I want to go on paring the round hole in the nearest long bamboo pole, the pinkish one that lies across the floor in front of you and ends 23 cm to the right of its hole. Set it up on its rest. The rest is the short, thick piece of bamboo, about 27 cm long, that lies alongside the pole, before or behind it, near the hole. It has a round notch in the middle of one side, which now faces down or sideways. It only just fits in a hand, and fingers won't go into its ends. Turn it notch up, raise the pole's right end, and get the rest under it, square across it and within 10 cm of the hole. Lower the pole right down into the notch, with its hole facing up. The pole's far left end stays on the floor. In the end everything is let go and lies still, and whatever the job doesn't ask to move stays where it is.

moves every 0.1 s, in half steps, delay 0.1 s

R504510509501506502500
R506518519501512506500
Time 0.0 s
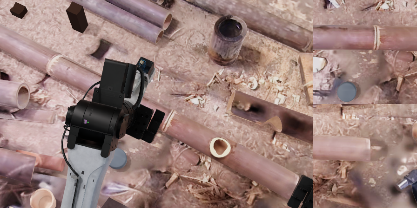C568 R581691279522588543589499455095 L485691324520589540590500455095

R515540544501528513500
R523556567504542520500
R532580589507560525500
R542590602508574529500
R546592611511582530500
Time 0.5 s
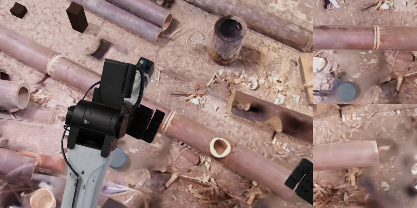C568 R583702288519591537579508440095 L485691324520589540590500455095

R548590614513586529500
R548590614515588529500
R546584615515590529500
R549578621516590526500
R547574623516590526500
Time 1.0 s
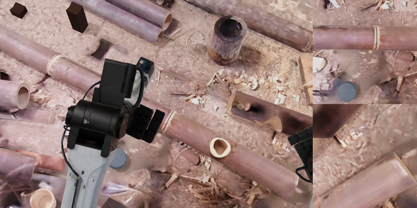C568 R590725309515595528538520410095 L485691324520589540590500455095

R545576618516588526500
R541580613513588529500
R535574600512580527500
R527568591509572526500
R513548564507554521500
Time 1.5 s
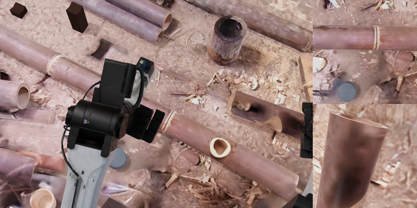C568 R600742331513596526486528405095 L485691324520589540590500455095

R505532546505540517500
R495516519501526513500
R492508508500516509500
R489508500496508506500
R488508499495504504500
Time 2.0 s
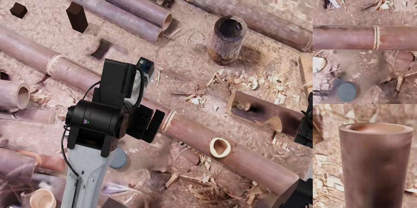C568 R602747338512595528465530411095 L485691324520589540590500455095

R490508498495502504500
R491508500495502504500
R491508500
R493508499
R495506498
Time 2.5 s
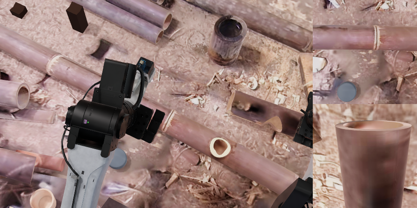C568 R602748339510596526464528411095 L485691324520589540590500455095

hold
hold
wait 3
R500516504
R497532508500498500500
R498558516500496500500
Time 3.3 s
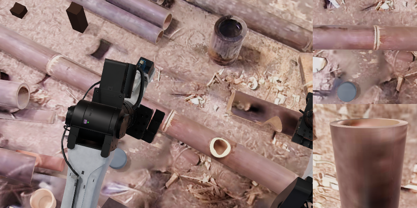C568 R601748338510596525463527411095 L485691324520589540590500455095

R499576518
R499568513
R502562514
R505548517
R506542519
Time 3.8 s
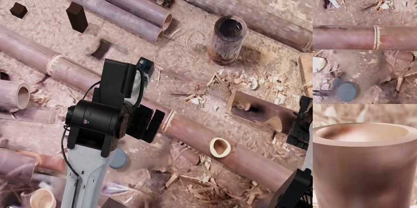C568 R601760341509597524464526410095 L485691324520589540590500455095

R504536514
R503532512
R503526512
R502524510
R500524509
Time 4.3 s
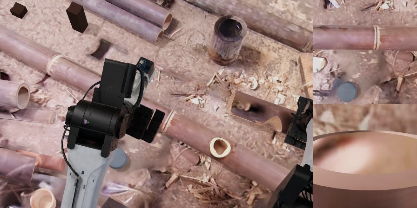C568 R602766343509596525464526410095 L485691324520589540590500455095

R500520509
R501520508
R501522508
R501516508
R501512506
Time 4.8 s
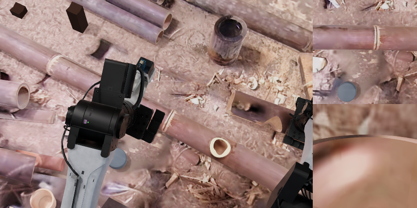C568 R602769343509597525464526410095 L485691324520589540590500455095

R502506505
R502502505
R501502506
R502502505
R502502505
R501504502
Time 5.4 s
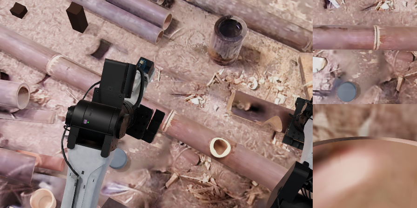C568 R602770344509596525464527411095 L485691324520589540590500455095

hold
R499504498
R498504496
R498506495
R498506495
R498506495
R498506495
R498506495
R498506495
R498506495497500499460
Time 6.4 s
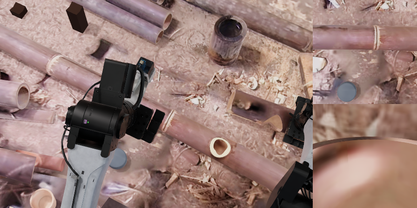C568 R602769345510596527465528411095 L485691324520589540590500455095

R498506495497498499460
R496506491496498500460
R494506487494500501460
R494506487494500501460
R494506487494500501490
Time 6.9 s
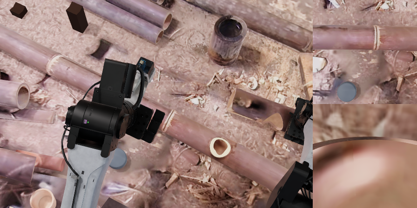C568 R603769346510595528465530411080 L485691324520589540590500455095

R494506487494500501490
R494506487494500501490
R494506487494500501490
R494506487494500501490
R494506487494500501490
R494506487494500501490
R494506487494500501490
R494496487494500501490 L504504498504504500500
R494486487494500501490 L507508497507508501500
R494460487494500501490 L514514492519520503500
R495434489 L522512486530530504500
R494402487 L530516483542542506500
R494370496 L536514487553550505500
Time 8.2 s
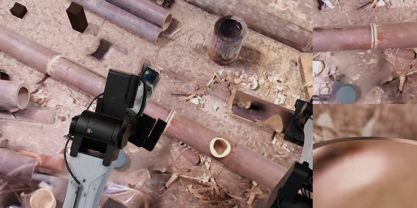C568 R602769343509597523464525410080 L487696321523588542585503448095

R489358500506498499490 L541516493558556507500
R481358495509498500490 L547516497562558506500
R457374471506498504490 L552512499563562505500
R440376457504498505490 L556510499563564505500
R422378442504498505490 L557506497565564504500
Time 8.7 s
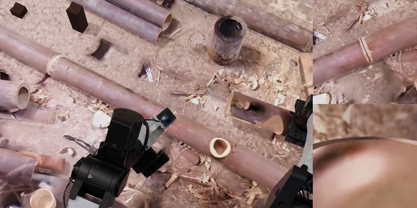C568 R598761338506599515465516408080 L492706315535575556563526427095

R414382439507498506490 L561504495565566504500
R409394433505498507490 L560506491565566504500
R409404431503500507490 L561504489564568502500
R406410430502502510490 L562504486564568502500
R402414427501502513490 L562502482566570502500
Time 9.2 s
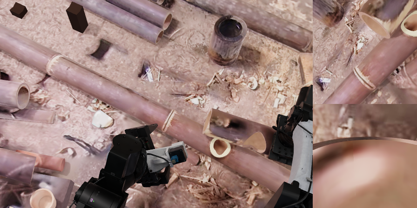C568 R580752322501600506470506405080 L500716312553559561531553421095

R409420431501502513490 L563500479566570502500
R415424437503504512490 L561502475566570502500
R436432454505506511490 L562502473567570503500
R450438465506506508490 L560502472568570501500
R470444482508506508490 L555496471565566500500
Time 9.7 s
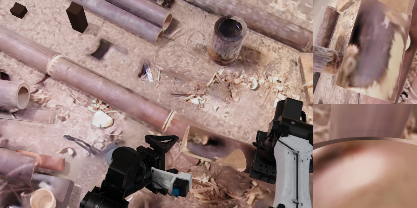C568 R565747308496600499472498404080 L509724308573544552499577436095

R482450493510506507490 L550496474559560500500
R488450497511506506490 L541488478549548498500
R488450499511506506490 L531486482540540496500
R488450499511506504490 L521482484528528494500
R490450502512506503490 L516482486518518496500
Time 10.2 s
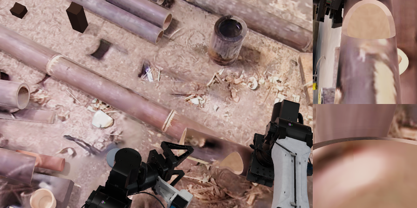C568 R563746307495600498471496404080 L516727305586534539482590460095

R492454501511504504490 L509484490511512495500
R495466502508504503490 L508488492507508497500
R497480503 L506488493505508496500
R501492506 L507490490503508497500
R503498507 L504492494503506497500
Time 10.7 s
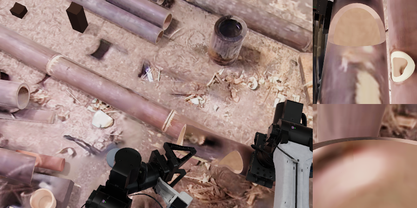C568 R561740306493600502469499405080 L517726305587531537481592466095

R505500507 L504494494
R504500505 L501496497
R503502503
R502502504
R501504502
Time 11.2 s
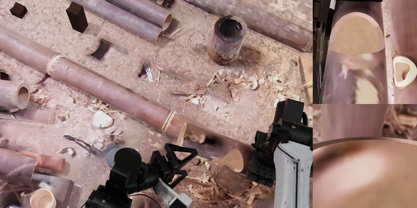C568 R561740307493600503469500405080 L517725304589530535481593468095

R501504502
R503504501
R503504501
R501504502
R501504502
R501504502
R503504501
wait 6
L502496505504498500500
L505492511513498499500
L511492530517496499500
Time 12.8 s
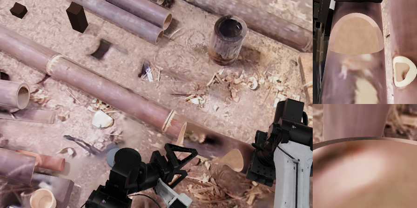C568 R561740307493600503469501405080 L517725304589530535482593468095

L515494548520496500500
L519502559515496500500
L519500559513496501500
L517486554516498497500
L515478544514498496500
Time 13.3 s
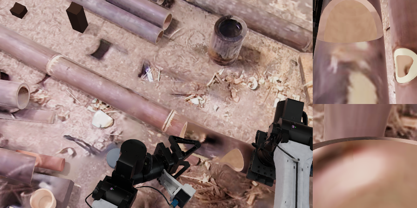C568 R562740308494600503468501405080 L520730311588530536480593470095

R492496492 L511476541512496497500
R492496492 L510480537510496498500
R492496492 L507484536508496499500
R494496496 L506486534505496498500
R497496499 L505486531505496498500
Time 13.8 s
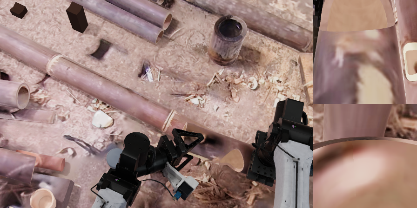C568 R562740307494600502469500405080 L522730316588528537481594474095

R498496501 L507486530505498498500
R501496502 L508486529505498498500
R501496502 L506486524
R502496504 L505484517
R502496504 L504482514
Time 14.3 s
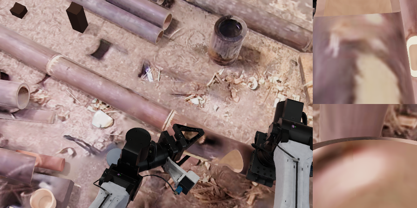C568 R561740307493600502469499405080 L522730319588528538481595474095

R502498504 L506484513
R503498503 L506484513504498498460
R503498503 L506484513504498498460
L502492510500498500460
L501492508500498500460
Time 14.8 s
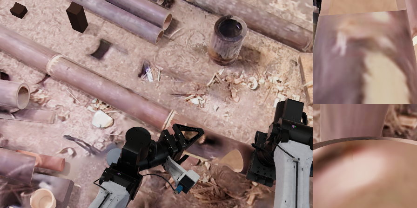C568 R562740307493600502469500405080 L522729320588527538481595476085

L501492506500498500460
L501494506
L500494504
L502494504
L502494504
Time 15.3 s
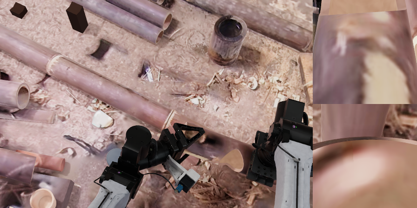C568 R562740307492600503469500405080 L523729320588527538481595476085

L500494504
L500494504
L499496503
L501496502
R499500498500498500515 L499496503
R500498500500498500515 L499496503
R499498498500498500514 L499496503
L505490496505504498490
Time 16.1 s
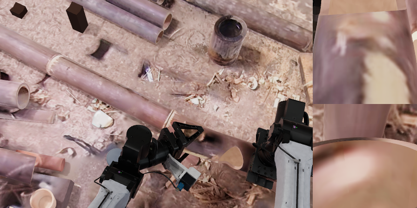C568 R562739307493600504468501405094 L522730321587530540481594472085

R500488496 L505486496510506498490
R502470495 L505486498510506498490
R503436492 L505486498510506498490
R505412487 L505486496510506498490
R505416481494500501500 L501488493505506498490
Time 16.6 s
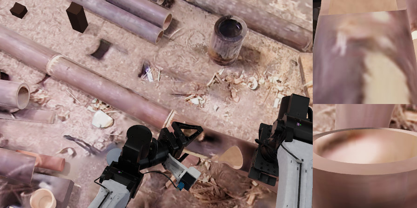C568 R562732309493600507469504405094 L522730321587530540481594471085

R504434474490500502500 L498492490499504498490
R502472471486500504500 L491500480487502499490
R501496473486500504500 L482506473474500500490
R502512479488502503500 L472514462460496502490
R503514488490502502500 L467524455447494504490
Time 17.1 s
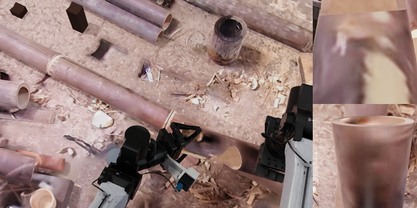C568 R562719308494600507470505405094 L520729320586531541481593469085

R505514491492502501500 L464534448437494506490
R507514490492502501500 L464542442431494506490
R507514495494502501500 L461548436426494506490
R505514496494502501500 L462548429423494503490
R505512498 L463546425420494502490
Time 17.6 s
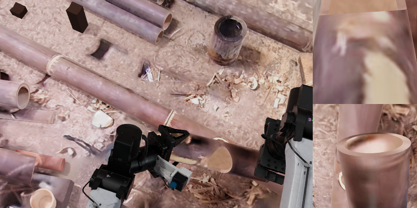C568 R562719307493600505470503405094 L512732316580546538481580443085

R504512498 L465542419419496500490
R504510498 L465538415419496499490
R502504499 L467538410418498497490
L470538406415498496490
L472536401415500496490
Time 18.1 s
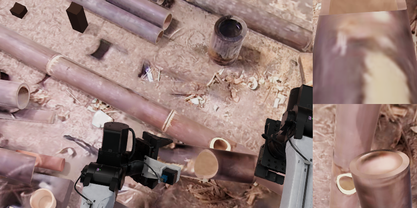C568 R562721307492600503469501405094 L503738311573562527486552416085

R508510499 L475530398416498493490
R514518496501504497500 L476524395416498489490
R528544494502508495500 L480518395420498487490
R542560497508512492500 L486514399424498485490
R559576500514516487500 L498502407436500484490
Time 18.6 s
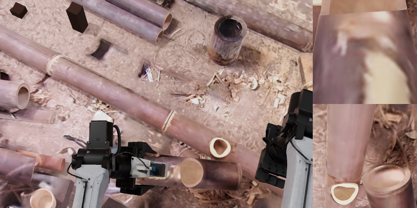C568 R564727304492600499467496406094 L494746304568572508493518402085

R573580507521520482500 L503496413445500485490
R576572515523520479500 L510490423456502484490
R575562522525518478500 L513488431461502486490
R561540530525514478500 L517486434465502485490
R548526529522512481500 L518486436466502487490
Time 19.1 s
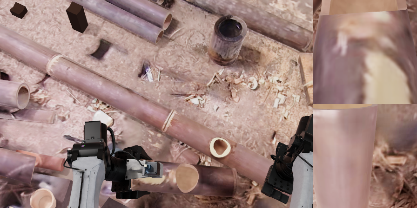C568 R575747299497600499456498410094 L491748300569573501495506400085

R533506529520508485500 L518486436465502485490
R522494525516504491500 L517486438467502484490
R515488520512504493500 L517486440468502486490
R509488516510502493500 L516486447470500487490
R506488515509502496500 L516486452475500487490
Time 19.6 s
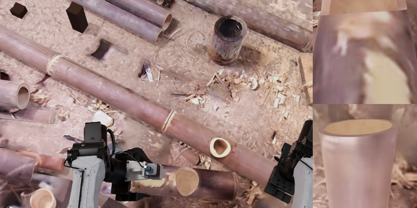C568 R579750301502600505453505412094 L492748298569572497493502400085

R506488513509502496500 L515488459477500488490
R504488509507502497500 L511492465481500491490
R503490507505502498500 L507496471482498495490
R502490504 L503500477486498497490
R501494502 L500500485491500500490
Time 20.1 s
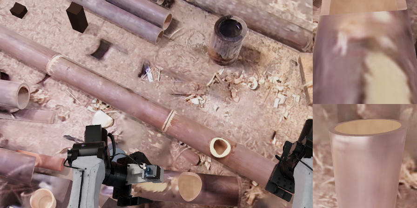C568 R580749302504600508452509412094 L493746294573568491493495400085

L499500494
hold
hold
hold
R500516500
R502532499
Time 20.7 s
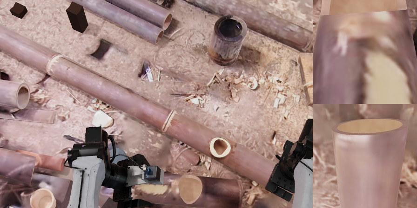C568 R580749303504600508452509413094 L494746293573567489493491401085

R503558501
R504574505
R506564508
R507568510
R507564510
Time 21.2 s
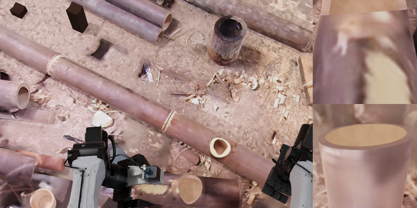C568 R580756302505599509452510413094 L494746293573567489493491401085

R505564507
R503556503
R503550501
R503544501
R502544499
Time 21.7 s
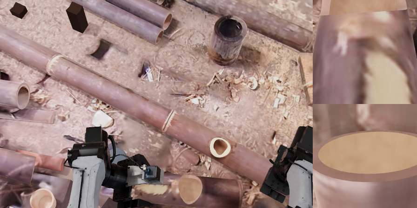C568 R581763304505599510452512413094 L494746293573567489493491401085

R501544497
R500542496495498502500
R499542494495498502500
R499542494495498502500
R499538494495498502500
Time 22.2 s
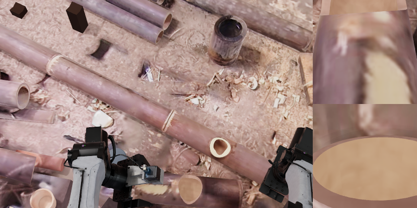C568 R581767304506599511452512413094 L494746293573567489493491401085

R498532495493500503500
R497528493493500503495
R497526493493498503495
R499524494495498502500
R498524495495498502500
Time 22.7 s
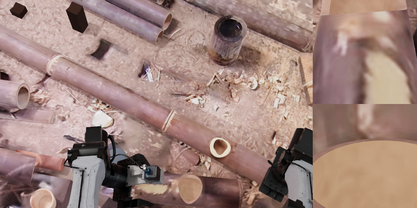C568 R582768305506599511452512413090 L494746293573567489493492401085

R498520495
R498512496
R501504497498500501460
R502500499500500500460
R501500497500500500460
